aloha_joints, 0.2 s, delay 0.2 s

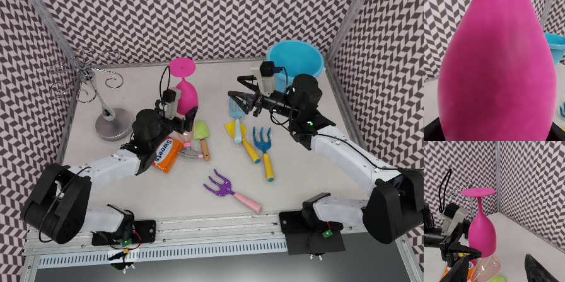R joints 22 68 47 21 -37 1, 319 -70 320, 52 86 -2, 86 -52 -3, 60. L joints -30 77 31 37 3 0, 356 88 203, 82 -55 -15, -55 -83 2, 81. Camera -154 23 874, 48 -2 -88, -6 -100 -1
[-0.523, 1.339, 0.550, 0.653, 0.055, -0.001, 0.87, 0.377, 1.189, 0.815, 0.360, -0.647, 0.010, 0.64]

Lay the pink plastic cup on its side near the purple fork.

[-0.610, 1.401, 0.616, 0.680, 0.120, 0.014, 0.76, 0.472, 1.306, 0.953, 0.344, -0.645, 0.001, 0.64]
